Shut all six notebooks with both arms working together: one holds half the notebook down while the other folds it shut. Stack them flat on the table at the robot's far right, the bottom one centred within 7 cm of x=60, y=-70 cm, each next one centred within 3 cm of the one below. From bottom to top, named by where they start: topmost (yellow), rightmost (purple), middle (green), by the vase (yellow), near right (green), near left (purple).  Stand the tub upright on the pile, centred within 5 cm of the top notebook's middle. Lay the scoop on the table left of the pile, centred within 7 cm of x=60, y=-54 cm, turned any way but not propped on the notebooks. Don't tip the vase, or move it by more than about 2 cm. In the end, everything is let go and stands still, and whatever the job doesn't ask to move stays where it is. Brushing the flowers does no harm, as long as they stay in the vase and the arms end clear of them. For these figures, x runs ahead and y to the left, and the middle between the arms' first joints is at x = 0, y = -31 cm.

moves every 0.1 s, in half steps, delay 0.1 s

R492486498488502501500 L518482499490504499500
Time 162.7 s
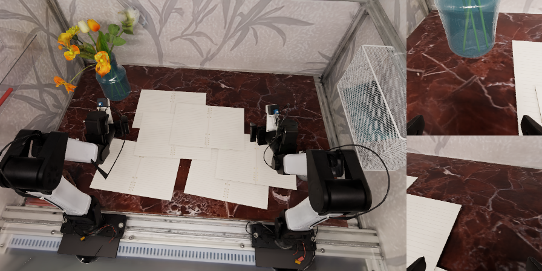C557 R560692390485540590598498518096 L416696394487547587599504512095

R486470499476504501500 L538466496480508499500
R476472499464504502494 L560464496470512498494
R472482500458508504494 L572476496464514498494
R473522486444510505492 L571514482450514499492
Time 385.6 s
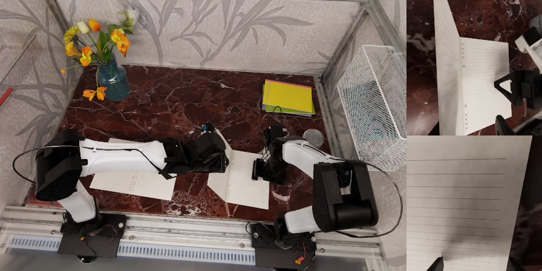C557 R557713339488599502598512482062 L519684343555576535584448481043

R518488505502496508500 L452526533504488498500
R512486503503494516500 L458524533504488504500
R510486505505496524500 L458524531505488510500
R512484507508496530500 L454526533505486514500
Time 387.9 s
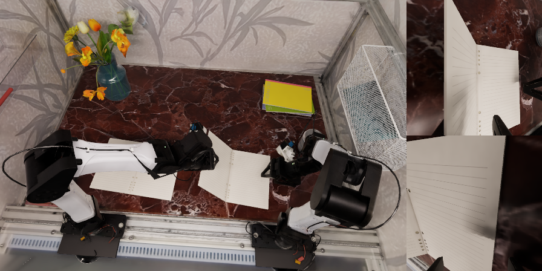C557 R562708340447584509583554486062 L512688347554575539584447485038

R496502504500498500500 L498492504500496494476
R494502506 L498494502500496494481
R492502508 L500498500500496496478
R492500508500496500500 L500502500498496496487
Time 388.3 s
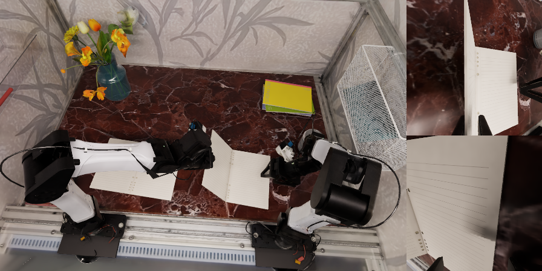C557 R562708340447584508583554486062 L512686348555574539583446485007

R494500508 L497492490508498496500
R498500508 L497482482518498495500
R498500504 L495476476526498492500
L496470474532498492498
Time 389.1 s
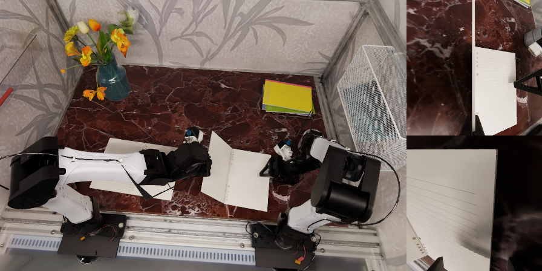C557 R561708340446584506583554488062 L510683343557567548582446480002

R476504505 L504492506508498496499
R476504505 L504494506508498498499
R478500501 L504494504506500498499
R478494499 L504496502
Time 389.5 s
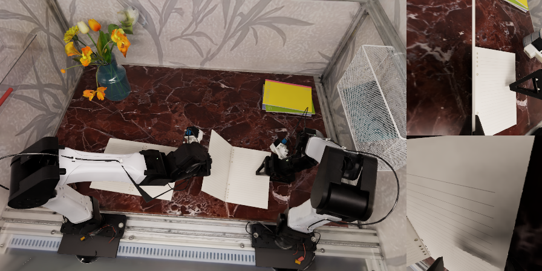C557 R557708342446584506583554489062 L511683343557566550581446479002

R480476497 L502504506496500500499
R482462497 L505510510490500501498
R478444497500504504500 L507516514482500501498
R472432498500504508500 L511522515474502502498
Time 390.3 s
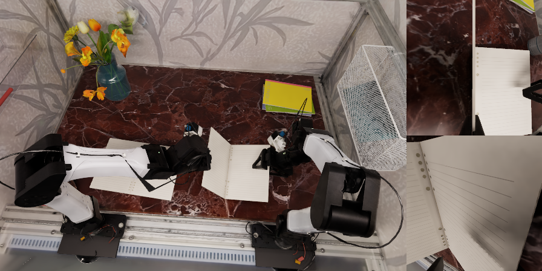C557 R552698344447584508584554489062 L510684347555569547582445484002

R476458493501502512500 L512516499482504503498
R482466495500502508500 L510514495484504503498
R484472495500502508495 L508512494486504501498
R484476497500502508495 L508510494488504501498
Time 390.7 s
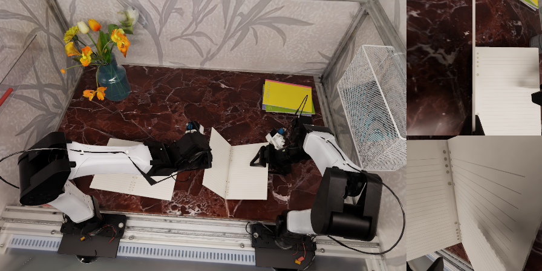C557 R550693343444582507581557488061 L511685348555571544582445485002

R484476499503502510500 L508510496488502501498
R484474499503502510500 L508510496488502501498
R486472501505500510500 L506508496490502501498
R488476501504500508500 L502506496492502500498
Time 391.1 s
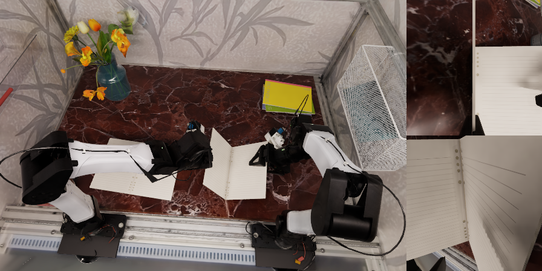C557 R548691343441580507579560487057 L512686348555572542582445486002

R492482500504500506481 L500504496
R494488502504500502481
R496490502506500502490
R498490502
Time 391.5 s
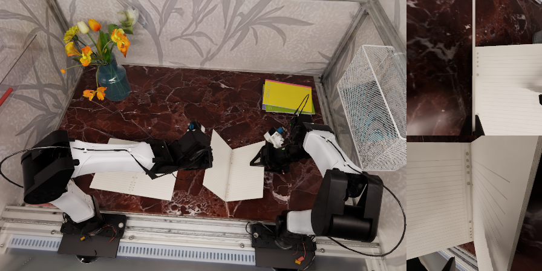C557 R547690343439579507578562487039 L512687348555573540582445487002

R500490502
R500492502
hold
hold
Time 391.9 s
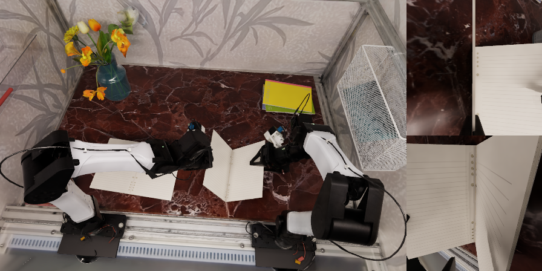C557 R546689343438578508577562488039 L512687348556573539582445487002

hold
hold
R500500500500500500462
R500502500500500500462
R500502500500500500484
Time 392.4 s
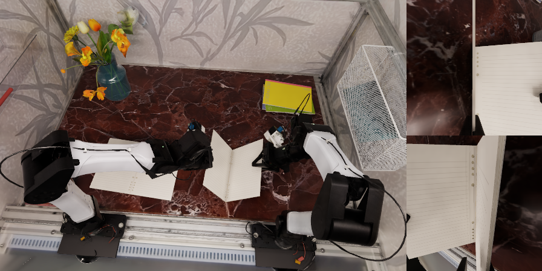C557 R546689343438578509577562488009 L512687348556573539582445487002

hold
hold
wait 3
L500500500500500500516
L500500500500500500516
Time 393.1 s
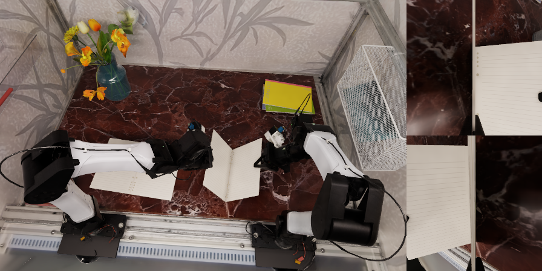C557 R547689343439579509578562487002 L512687348556573539582445487003

L500500500500500500513
hold
hold
hold
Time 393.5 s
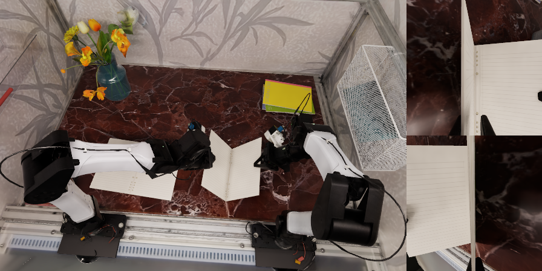C557 R547689343439578509578562489002 L512687348556573539582444487017

L524482495500500500512
L548466491500500498512
L544470491500500500507
L547476485500498500500
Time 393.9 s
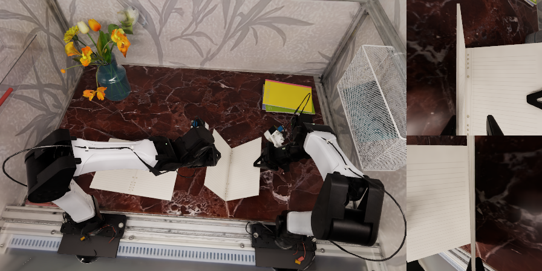C557 R546688343438578509577563489002 L517682348558571539580442486029

L547488483
L533498486498496506500
L543498483498496504506
L541502486498496504506
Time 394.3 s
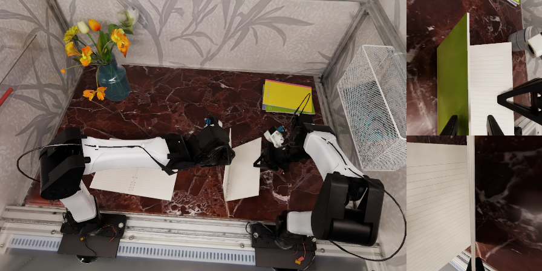C557 R546689343438578509577563489002 L527677347561569539578439486030

L539504488500496504500
L535510486
L527514488500496506500
L529514490500496506500
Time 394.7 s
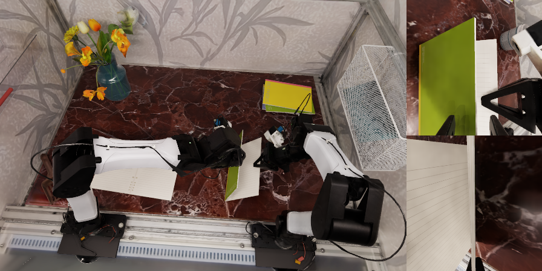C557 R546689343438578509577563488002 L534676345562568538577438487034

L525514490500496506500
L517516491500496506500
L506516492500496506500
L504516494500498508500
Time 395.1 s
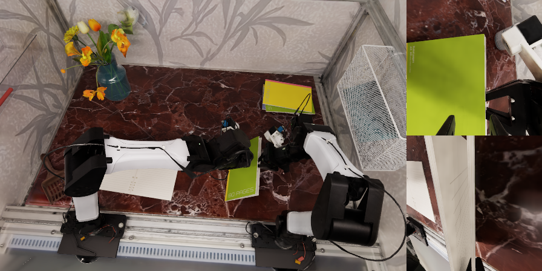C557 R546689343438578509577563488002 L540676344563568538576437487034

L506514494500498508500
L510514493500498508500
L509516489500498508500
L507518490502498508500
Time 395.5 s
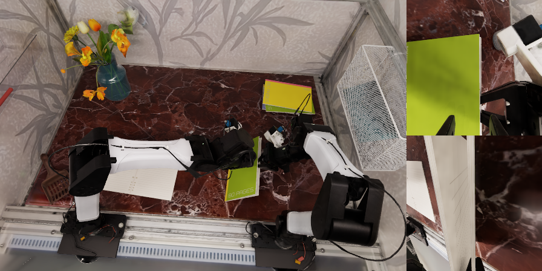C557 R546689343438578509577563488002 L542676344563568538576436488034

L502518492502498508500
L496518494502498508500
L494514496502498508500
L494514496502498508500
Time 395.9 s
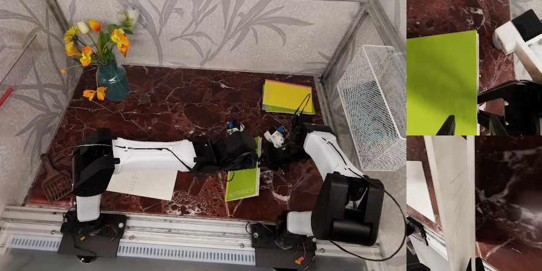C557 R546689343438578509577563488002 L544676344563568538576437487034

L494514496502498508500
L494514494500498508500
L494514494500498506500
L494510496
L496504498
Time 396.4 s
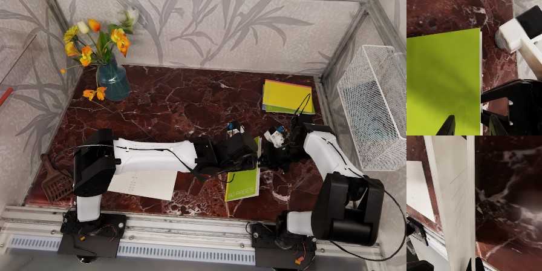C557 R546689343438578509577563488002 L543678343561569539578438487034

L496504500
L496504500
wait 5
R500498500500500500507 L472490500
R500500500 L444478501
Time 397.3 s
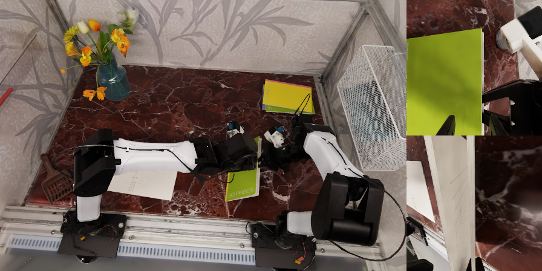C557 R546689343438578509577562488002 L543678343560570539579439488034

L422458503
L442438503502502494500
R500498502 L440438510502500494500
R500496502 L432460506500500500500
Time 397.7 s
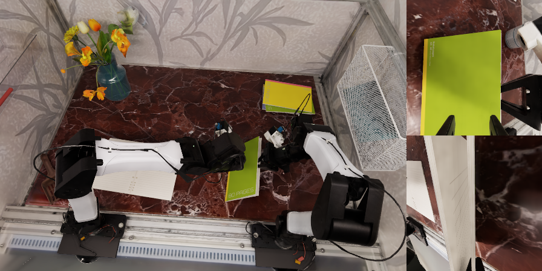C557 R546689343438578509577562488002 L533675343559571540579440489034

R500494502 L410480501498498506500
R500494502 L430482500
R502468508502502500500 L430480500498498504505
R505442512502506500500 L426486500498496506505
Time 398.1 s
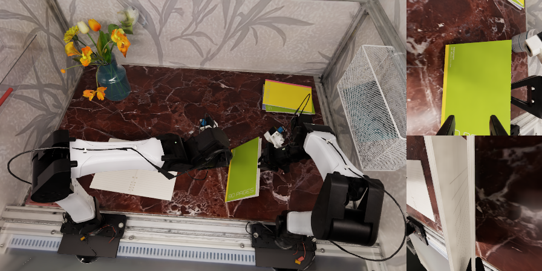C557 R546689342438578508577562487002 L522673343556572541581442492035

R507418520504508500500 L408496499497494510500
R507430516506508500500 L428494500498496508500
R515450523506516502500 L426494500498494508500
R522468531506524504500 L422500503499492510500
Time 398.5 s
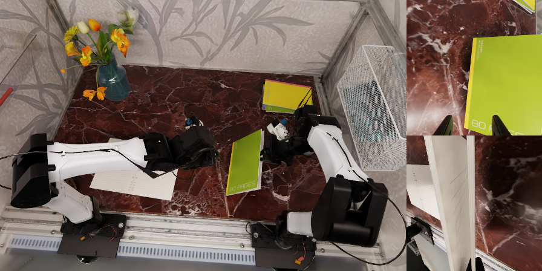C557 R547680345438578510577562487002 L511673343552575542583445496039

R529468546508530506500 L404506504497488514500
R523470547512524503500 L424500504499490510500
R521472555516526505500 L422500505499490510500
R524478561516528505500 L416506503499488512500
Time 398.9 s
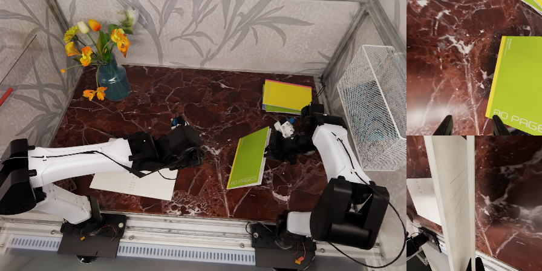C557 R550678348440578517575563477002 L500674343546578543586449500039

R528478570518534507500 L400510504499486516500
R521480559516526507500 L422506503499490512500
R522482561516526507500 L422506503499488512500
R524484563516528507500 L416510501499488514500
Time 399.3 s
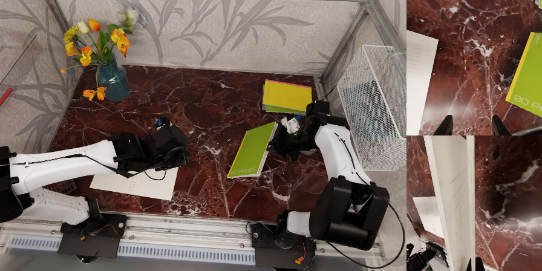C557 R554678354442577527571564469002 L488675344539581545589454506039

R528486568519532509500 L400514502497486516500
R523490557516526507500 L420506501499490514500
R523492557516528507500 L420506501499490514505
R526490563516530507500 L416512499499492516505
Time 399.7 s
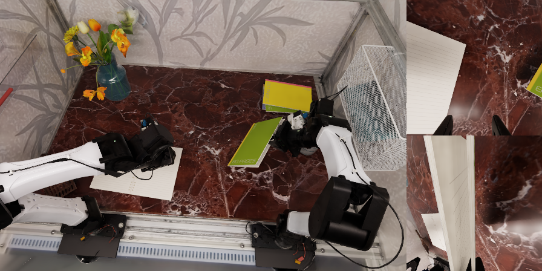C557 R557678361445575537565566463002 L476677344532583546590458513040

R532490570518534507500 L398516498497490518500
R530486562518526505500 L420510497499492516500
R534488564518528503500 L422510497499494516500
R536490566518530503500 L418514495497494518500
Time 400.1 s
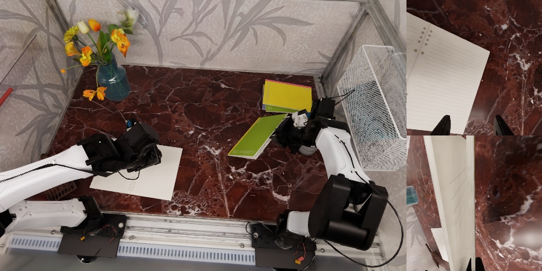C557 R559678367448572546557570457002 L464678345524585547591464519043

R540492572518534501500 L400518496495490518500
R538490562516528501500 L424512494497494516500
R540486566518530499500 L425512490495496516500
R542484568520532499500 L421516491495496516500
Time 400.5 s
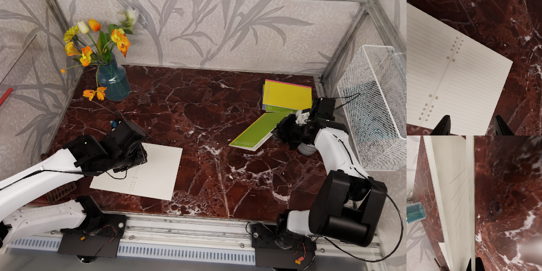C557 R562679373453570554550572451002 L452680345515587548592470526043

R546486573520536499500 L403518492495492518500
R540484564520530499500 L429514488495498514500
R540482566520532499500 L433514486493500512505
R542480570522534499500 L429516488491500513505
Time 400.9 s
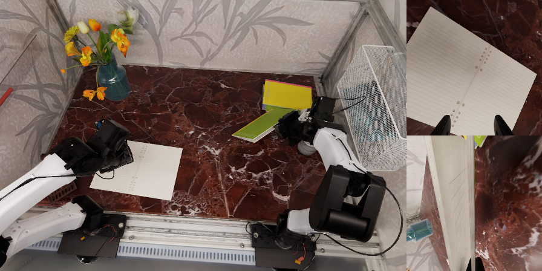C557 R567680379460568562542573446002 L440682346505588548591476533044

R547480575522536499500 L413518487491496515500
R538480566522528497500 L439512486493502510500
R538476566522530497500 L443514485493506510500
R538474570524532497500 L437516488493504512500
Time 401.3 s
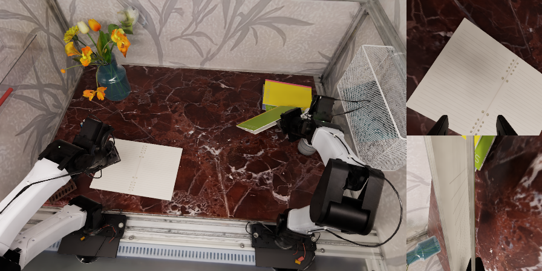C557 R571681385469566568533575443002 L427684346496589546590482541048

R543474576526536498500 L421518491493500512500
R538474566524530497500 L445514491495504510500
R542470566524530497500 L448512495496506508500
R542466570526532496500 L444510499497506510500
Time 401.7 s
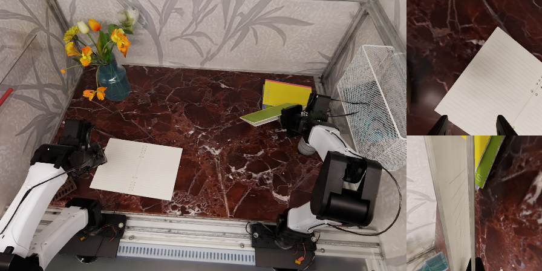C557 R574683392477564573525576440002 L414686345487590542588490547048

R547466577526536498500 L424510500499500512500
R540460568526530496500 L448506505500506508500
R542452574530532496500 L448508507500508508500
R547442579532534494500 L442508509501506510500
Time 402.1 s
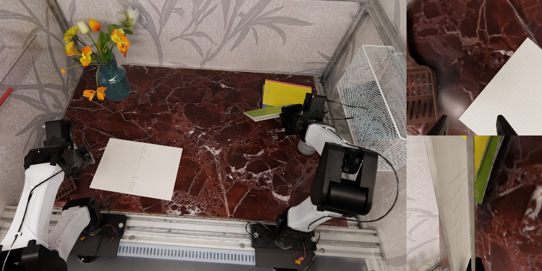C557 R578686396486565575516576437002 L403688343479590539585496553048

R549440589534538494500 L424510510501502512500
R545440578532532494500 L445506511503504510500
R547438577534534494500 L443504515503506512505
R549438577534536496500 L437504516505504512505
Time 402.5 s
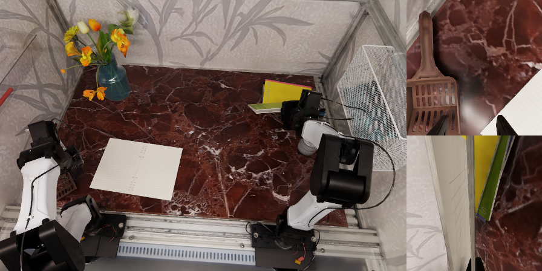C557 R581687403496562578508578438002 L392691343473590534582503557049

R551438585534538496500 L419506515505500514500
R544438574532532496500 L437502514505502512500
R546438573532534496500 L437502518505504514500
R548438573532536496500 L431502518507502514500
